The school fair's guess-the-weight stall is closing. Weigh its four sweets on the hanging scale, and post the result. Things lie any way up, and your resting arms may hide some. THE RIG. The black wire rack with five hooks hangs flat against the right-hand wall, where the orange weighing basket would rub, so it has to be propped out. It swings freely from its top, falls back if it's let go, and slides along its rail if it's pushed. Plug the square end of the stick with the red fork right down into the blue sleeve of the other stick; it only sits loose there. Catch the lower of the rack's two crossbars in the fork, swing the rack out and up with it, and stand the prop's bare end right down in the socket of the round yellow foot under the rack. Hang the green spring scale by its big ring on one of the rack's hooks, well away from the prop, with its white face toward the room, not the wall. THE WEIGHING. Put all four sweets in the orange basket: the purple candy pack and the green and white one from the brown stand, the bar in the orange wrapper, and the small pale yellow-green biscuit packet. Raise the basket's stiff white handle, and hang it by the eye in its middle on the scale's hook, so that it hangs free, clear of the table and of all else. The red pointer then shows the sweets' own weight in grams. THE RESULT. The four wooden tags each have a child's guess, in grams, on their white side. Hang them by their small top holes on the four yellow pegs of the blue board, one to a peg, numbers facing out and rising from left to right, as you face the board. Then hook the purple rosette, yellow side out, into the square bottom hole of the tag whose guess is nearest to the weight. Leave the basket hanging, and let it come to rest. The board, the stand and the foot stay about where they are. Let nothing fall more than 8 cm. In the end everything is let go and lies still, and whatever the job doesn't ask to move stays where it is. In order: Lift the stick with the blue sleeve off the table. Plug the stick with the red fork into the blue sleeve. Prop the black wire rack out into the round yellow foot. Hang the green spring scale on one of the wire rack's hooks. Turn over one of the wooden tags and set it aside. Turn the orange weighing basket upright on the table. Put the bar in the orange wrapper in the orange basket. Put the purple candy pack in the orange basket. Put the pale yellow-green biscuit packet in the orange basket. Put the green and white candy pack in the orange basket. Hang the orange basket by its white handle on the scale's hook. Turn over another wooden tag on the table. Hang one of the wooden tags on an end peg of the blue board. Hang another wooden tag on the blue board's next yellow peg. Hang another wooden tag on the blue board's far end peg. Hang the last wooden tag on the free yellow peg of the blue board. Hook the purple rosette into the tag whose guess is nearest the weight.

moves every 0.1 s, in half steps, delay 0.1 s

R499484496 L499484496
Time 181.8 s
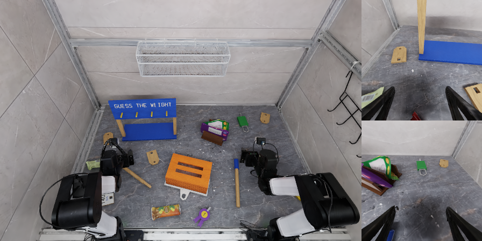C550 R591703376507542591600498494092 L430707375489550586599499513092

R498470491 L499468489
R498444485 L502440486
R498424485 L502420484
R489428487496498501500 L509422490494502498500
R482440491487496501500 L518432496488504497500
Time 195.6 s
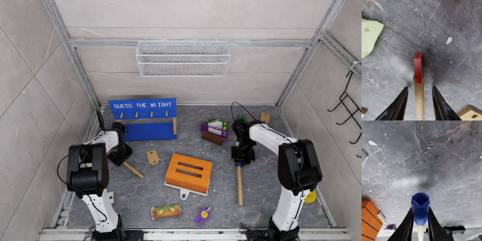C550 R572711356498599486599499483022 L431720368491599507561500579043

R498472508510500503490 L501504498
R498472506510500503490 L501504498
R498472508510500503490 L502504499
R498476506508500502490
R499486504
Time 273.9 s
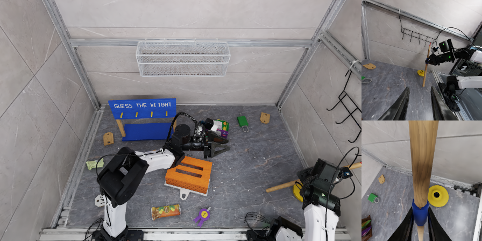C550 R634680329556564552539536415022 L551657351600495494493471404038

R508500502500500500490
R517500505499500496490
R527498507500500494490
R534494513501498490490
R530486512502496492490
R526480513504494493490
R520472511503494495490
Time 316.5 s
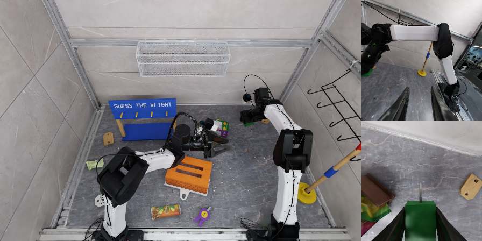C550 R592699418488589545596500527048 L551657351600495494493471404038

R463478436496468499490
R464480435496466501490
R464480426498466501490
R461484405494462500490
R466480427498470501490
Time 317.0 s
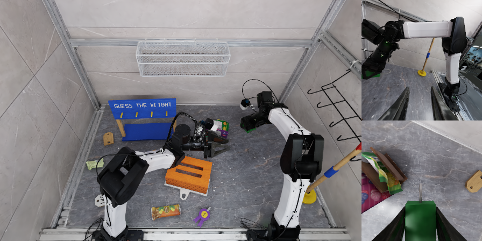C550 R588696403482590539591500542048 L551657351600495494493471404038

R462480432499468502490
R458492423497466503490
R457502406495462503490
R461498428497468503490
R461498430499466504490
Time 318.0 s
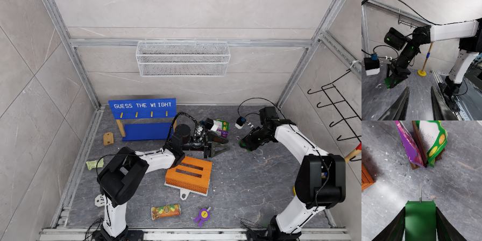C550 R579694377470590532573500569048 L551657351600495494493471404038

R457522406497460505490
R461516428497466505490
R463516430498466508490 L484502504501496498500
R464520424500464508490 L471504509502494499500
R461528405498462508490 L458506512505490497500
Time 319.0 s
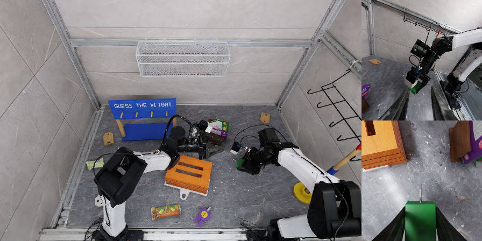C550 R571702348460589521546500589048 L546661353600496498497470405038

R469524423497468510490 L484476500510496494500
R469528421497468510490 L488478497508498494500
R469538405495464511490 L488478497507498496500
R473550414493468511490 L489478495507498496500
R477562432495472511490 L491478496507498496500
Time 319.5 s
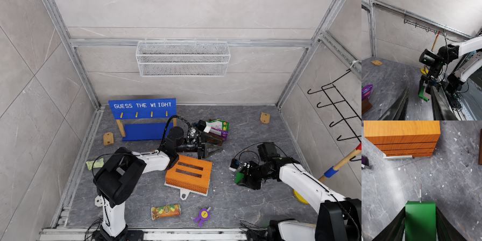C550 R568708335455588516531498595048 L545661353600495499498471404038

R480562458494480509490 L492480498507498496500
R482552475496486507490 L494486500505500497500
R483538487496490507490 L498496501
R485534488494490507490
R486524484492492508490
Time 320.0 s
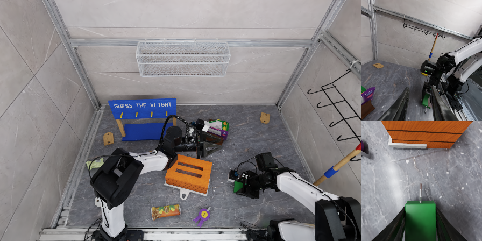C550 R568717331453587515526497597048 L544658353600493500498474403038

R486518482490492508490
R487512478490492508490
R488510476488492507490
R489512472486494507490
R489512472486494507490
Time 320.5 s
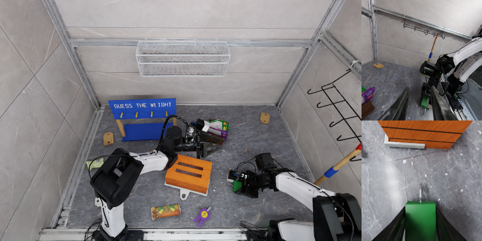C550 R567718332452586516525496597048 L544658353600493500498474403038

R490510475488494505490
R494506478491496504490
R496504484493498502514 L498506501499498502500
R499502489496498501514 L493508504501496502500
R499502496498498499513 L480518511503490505500
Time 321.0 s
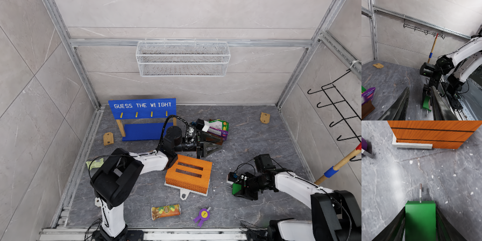C550 R566719329449586511523501597059 L544658353600494500498475403038

L469528517504484509500
R511488497 L496538522502484517535
R519472497 L533542525502486525535
R518472501 L540534521501490521520
R528448512507504498500 L551540518500492525500
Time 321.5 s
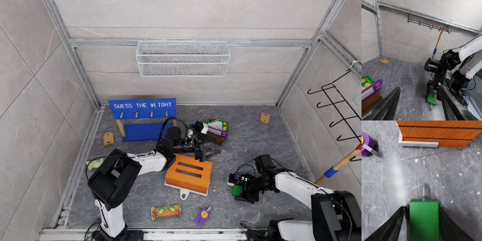C550 R567718327450586508521503598060 L544662355600501505505478403073

R537432516509504496500 L553560518498492531500
R537434516509504496500 L547566519496492530500
R538434529517506492500 L544570514496494532500
R538440535520510489500 L539572510497496534500
R543436549526514486500 L541570509497496534500
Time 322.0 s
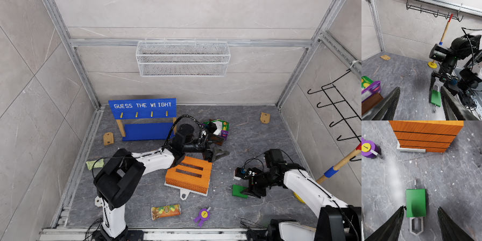C550 R572707331451586516524496597060 L552668356599516507510480402073

R551428557532518482500 L541570501499498537500
R555424558532520480500 L538574496500500537500
R557426557533520478500 L535576493500500539500
R560422553533522478500 L530576489502502540500
R561418549533524478500 L524578486501504542500
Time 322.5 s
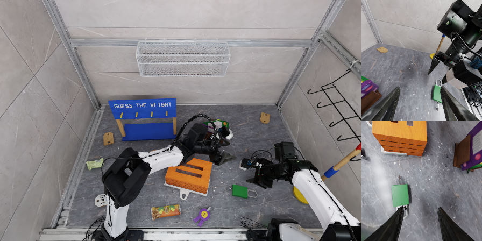C550 R579694341459584535531477592060 L560676354594534505511485402073

R562414545533524478500 L521576483503504542500
R563408542535526478500 L518574480503506542500
R564406538535526478500 L512574476503508542500
R566406534535528478500 L509574473503510542500
R565400528535528478500 L503572472503510542500
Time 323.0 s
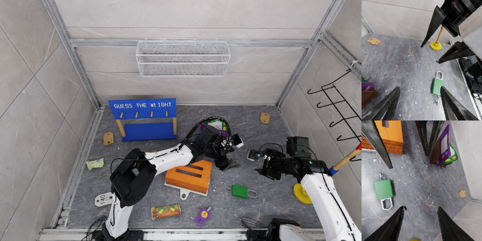C550 R587680347471579554537457582060 L564684349585552502508491401073

R566398524535530478500 L500572469505512543500
R567394520536530481500 L497568466505512543500
R565390513536532481500 L493566465505514543500
R564388507536532481500 L487564463505514543500
R561388504536532481500 L484562465503516542500
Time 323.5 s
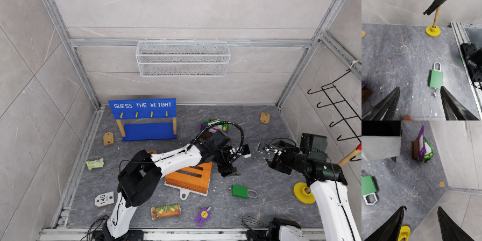C550 R594664349484570570541440569060 L565690342573568498499498400073

R563390498536532483500 L478562457504518547500
R559394495534532482500 L473562452506522549500
R549416496526528486500 L473556460504518540500
R537436500521522491500 L468558456503520542500
R531456502516518494500 L465560460505520545500
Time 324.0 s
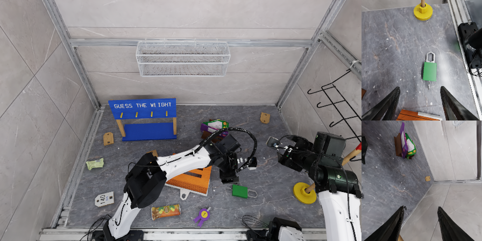C550 R600652348496561579542429556060 L563695334558581493486502401073

R528464503514516495500 L469554467504516538500
R526462505514516495500 L480558474500512531500
R526464505514514495500 L484560483498506522500
R526462505514514493500 L494558492497502518500
R521464506514512495500 L495554495496500514500
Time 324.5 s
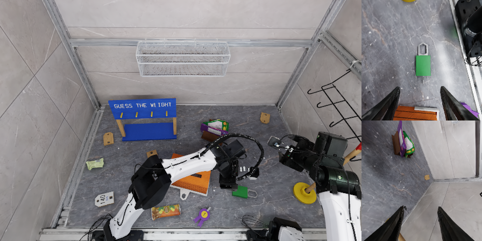C550 R602651348499561580544429555060 L561700330547588492478503402073

R514468508512508495500 L500550494497500512500
R509478506509506496500 L502548492497500512500
R505490505505502497500 L504548493497498510500
R501496504 L504548493497498510500
L503540497498498508500
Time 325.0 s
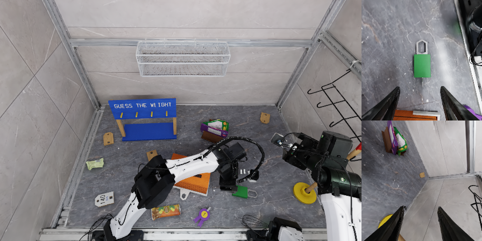C550 R604647348504556583544425549060 L562704329545589491478502403073

L499538498497498510500
L497536497497498510500
L497534497496498509500
L497532497496498509500
L497530497496498509500
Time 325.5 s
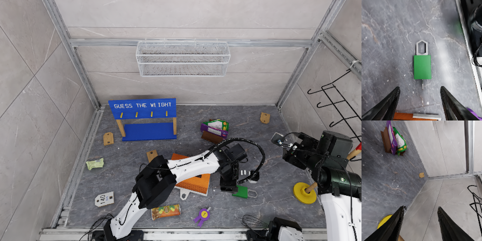C550 R604647348504556583544425549060 L562705330545589491478502403073

L497526497498498508500
L495514497
L497502497
L497498497
L496498499
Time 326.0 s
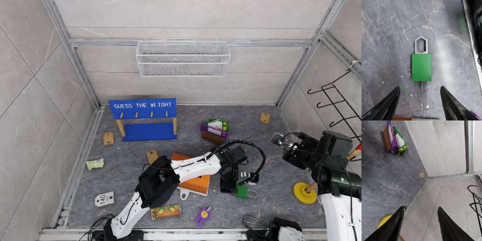C550 R604647348504556583544425549060 L562709329542590491478501403073

hold
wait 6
L509514496
L516528494499498498500
L520534493
L520544493
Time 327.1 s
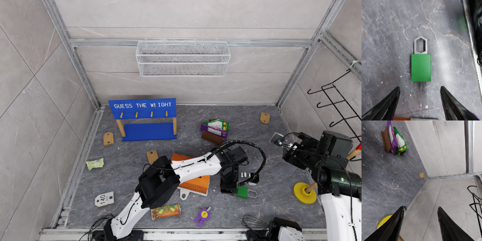C550 R604647348504556583544424549060 L563709328543590491479501402073

L516552494
L514550495
L509542498
L507536498
L507536498
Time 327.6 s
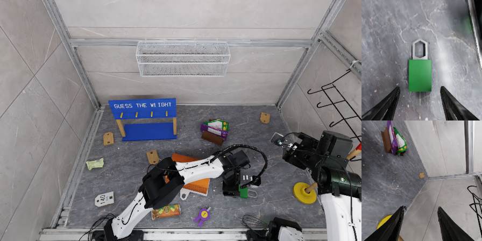C550 R604647348504556583544424549060 L566713328543590491479500402073

L509538498
L509542496
L507542498
L504532499
L504524499
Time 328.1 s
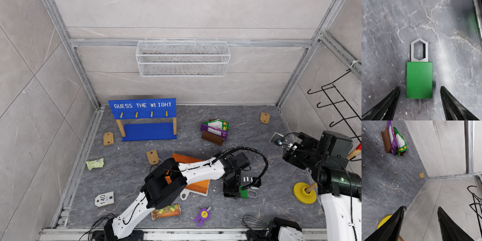C550 R604647348504556583544424549060 L567717327542590491479500402073

L504520501
L504520501
L502520499
L502520499
L501518498
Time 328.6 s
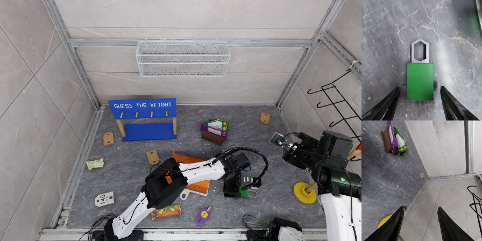C550 R604647348504556583544424549060 L567717327543590491479500402073

L499516498
L498510499
L498506499
hold
hold
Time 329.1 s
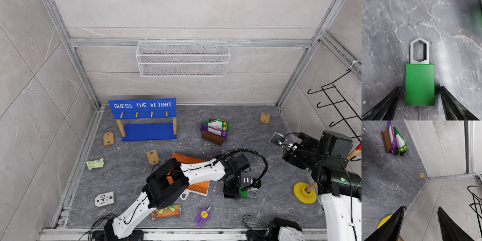C550 R604647348504556583544424549060 L567719327543590491479500402073

L498500499500500500460
L498500499500500500460
L498500499500500500460
L498500499500500500460
L498500499500500500460
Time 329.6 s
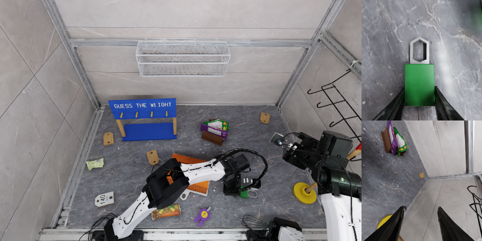C550 R604647348504556583544425549060 L567719327543590491479500402048

L498498499500500500460
L498478501
L498456501
L495428503
L495400503
L500404506
L507416506504500493490
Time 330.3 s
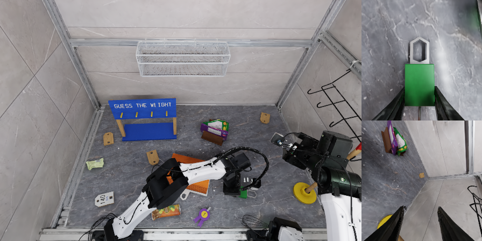C550 R604647348504556583544425549060 L566715327540591490479498402048

L503434505504500493490
L503438505504500493490
L507436506504498491490
L511436507505500489490
L513438507505500489490
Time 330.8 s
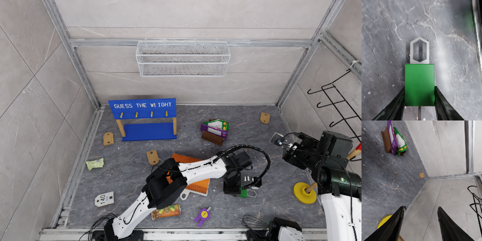C550 R604647348504556583544425549060 L565713327538592489479497402048

L513452507504500491490
L507476504
hold
L495516497
L497516497
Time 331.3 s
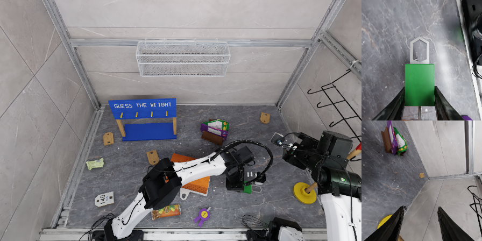C550 R604647348504556583544425549060 L567705328543590492479501402048

L499516498
L498514499
L498514499
L498514499
L498514499
L499514498
L498514499
R492492516506498510520 L498514499
R483482535512496518520 L498512499
R471468556521494530511 L499512498
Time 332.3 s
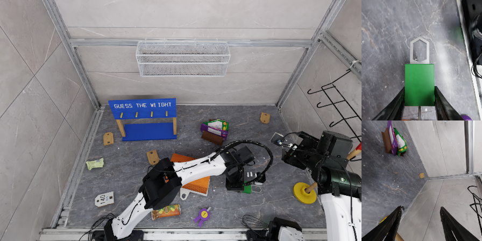C550 R603647349502555583545425548079 L567705328543590492479501402048

R462454575527492538500 L499512498
R467456564525494531500 L500508500
R462448564526492536500 L504494516496494493490
R459442568529490541500 L509482529494488484490
R463442554527490532500 L510480525496488484490
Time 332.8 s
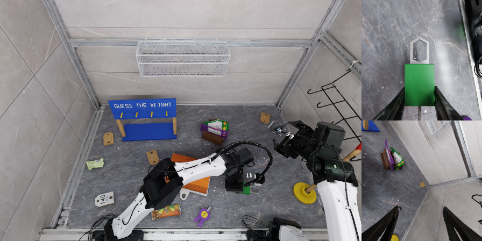C550 R598644361489548587559433544080 L567708328543590491481500402048

R458442557528488536500 L512462542492482475490
R451438559527486540500 L519438555491478464490
R441432565527482546500 L519418567487474455490
R437432568526478550500 L519396577487472447490
R435430559525476552500 L519372577491472442490
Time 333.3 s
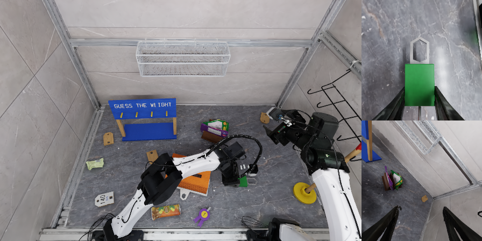C550 R589638373472534590571444543080 L566710339553585492496493400048

R432430552524474552500 L520356574492476438490
R447438536521480539500 L524368552497484448490
R447440529519478536500 L518370548497486448490
R445442527517476538500 L508372550497488450490
R450448524516478533500 L503382542498490454490
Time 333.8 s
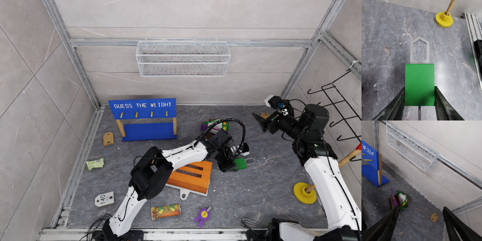C550 R579631381455518587578460549080 L566699351571570497510485402048

R449454522512476532500 L497370551499490450490
R448454517512476532500 L490360553501488449490
R451456514511476530500 L490362545503492449490
R449460513509474529500 L484354545504492447490
R448460509509474529500 L478350546506494448490
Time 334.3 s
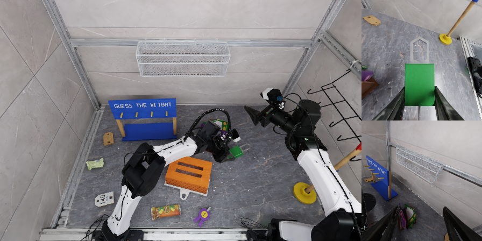C550 R571628385441507581577474558080 L562690362583556502518477405048

R447462507509472529500 L474352543506496448490
R448464503507472529500 L465348540507496448490
R450468501505472526500 L460348535509498449490
R449472499504470526500 L455346529511500449490
R461474498503478519500 L471362517514502456490
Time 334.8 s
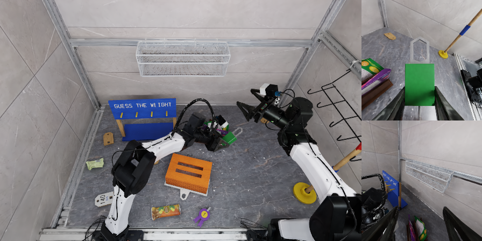C550 R562625387429496570570487571080 L554678371592538508521468408048

R462476496503478519500 L464364511515504458490
R460478494501476519500 L455364507517506459490
R453480492501472521500 L440360509518506457490
R464486495500478515500 L452372508518504463490
R463488490500478515500 L448370503522504464490
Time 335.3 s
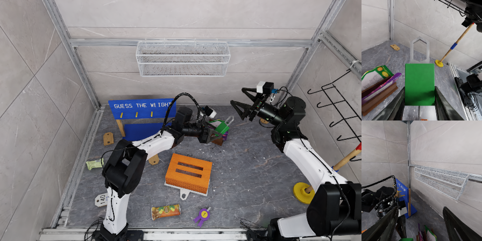C550 R554624387419490558559496581080 L544667377597522511519463409048

R462488488500476515500 L444372491522508464490
R454492486498470516500 L431370486522508464490
R465494491499476512500 L445380488523508469490
R466496487497476512500 L438382486524506471490
R463496482497474512500 L434384476526508472490
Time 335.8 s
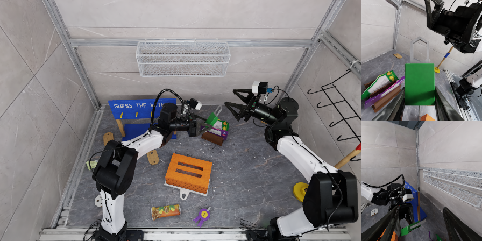C550 R548624385413485547547503588080 L534657380599508512514463408048

R456500480494470513500 L423388471526510472490
R465502484496478509500 L439396473525508476490
R467508483494476509500 L436398469528508479490
R464508478492474508500 L432404459528510480490
R459514477492468508500 L424408453527510482490
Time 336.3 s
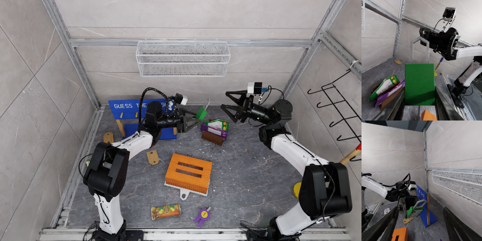C550 R542625382407482533531509595080 L522649378599497510508465407048

R450528470486462507500 L416408451529508483490
R446534461484456504500 L414414448531508485490
R459524466487466503500 L442426452527508491490
R459520466489470501500 L471438461524508494490
R461514469492476500500 L489448470520506495490
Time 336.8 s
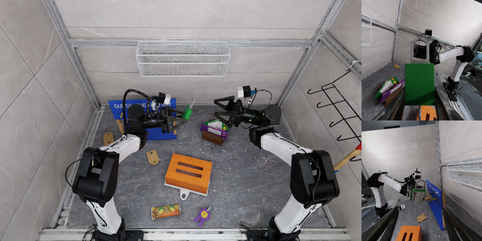C550 R534631376402482512509519598080 L508642374599490506503472404048

R456516472492478500500 L496458476516504496490
R460520481490482499500 L497460481514500495490
R467516493492490500500 L496464482513500497490
R471508501494496500500 L495468486511500497490
R474504504 L498476491509500498490
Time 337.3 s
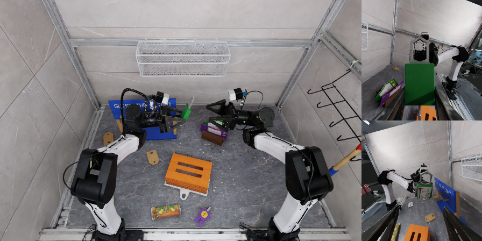C550 R527633372401483501497521598080 L508638371599489504501476403048

R474504505 L499490498
R475506510496502501500
R476506512495504503500
R476504514495506503500
R481506516493506502500
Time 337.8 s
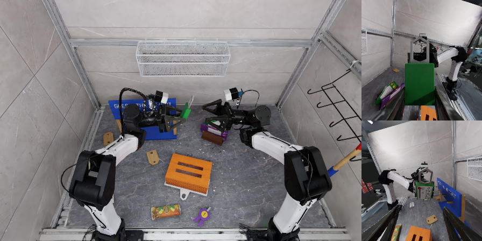C550 R523632370401484498494520598080 L507637371599488504501478402048

R487508519493508502500
R491508520493508502500
R493508519493508502500
R493508519493508502500
R493508517493508504500
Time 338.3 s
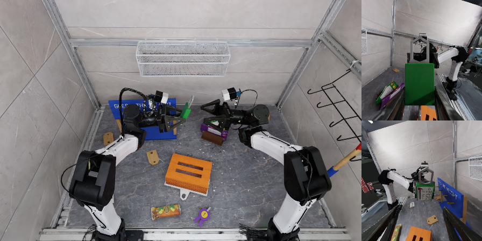C550 R522632371401484498495521598080 L508637371599488504501478402048

R494506515495508503500
R495506511495506503500
R498504506
R499504502
R500506500
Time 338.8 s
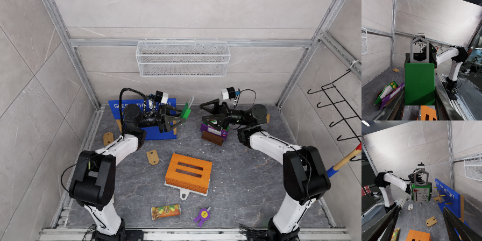C550 R521632373402482502498523597080 L508637371599488504501478403048

R501506498
R499506498
R501506496
R501504496
R501502496
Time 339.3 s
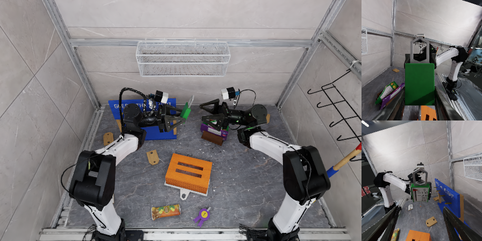C550 R521633373402483503498524597080 L508637371599488504501478402048

R501500498
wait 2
R482494497
R463490499502498501500
R450486501
R448482507503502503500
R465482514503504505500
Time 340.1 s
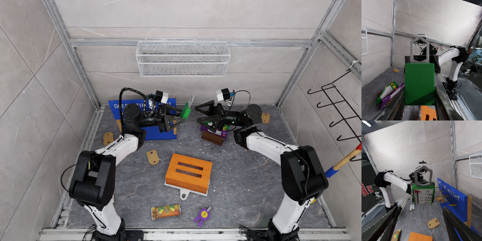C550 R515633371402483499495524597080 L508637371599488504501478402048

R473484516501506504500
R477484515501506502500
R482482512501506502500
R483480508503504503500
R485482510
